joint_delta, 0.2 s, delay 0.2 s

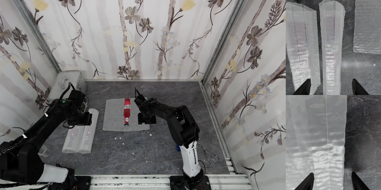R joints 33 118 83 -48 4 30, 348 -90 20, 14 0 -99, 6 -100 1, 64. L joints -8 81 66 -62 -1 -10, 284 268 134, 21 0 -98, 1 -100 0, 68. Camera -125 -56 883, 63 -1 -77, 0 -100 1

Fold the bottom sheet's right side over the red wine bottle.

R502525490508503501501 L500500500500500500499
